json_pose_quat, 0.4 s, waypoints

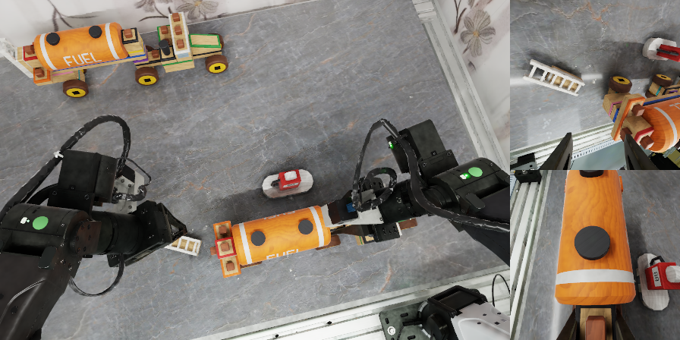R 210 -149 128, -1 71 -71, 100 -1 -2, 31. L 247 135 147, -5 -45 -89, 17 -88 44, 50. Camera 162 7 759, 26 -6 -96, -22 -98 0
{"right": {"position": [0.210, -0.149, 0.128], "rotation": [0.276, -0.660, -0.647, -0.263], "gripper": 0.031}, "left": {"position": [0.247, 0.135, 0.147], "rotation": [0.230, 0.969, 0.076, -0.043], "gripper": 0.050}}

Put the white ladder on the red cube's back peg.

{"right": {"rotation": [0.277, -0.660, -0.647, -0.264], "gripper": 0.000}, "left": {"position": [0.249, 0.152, 0.112], "rotation": [0.152, 0.946, 0.271, -0.088], "gripper": 0.051}}
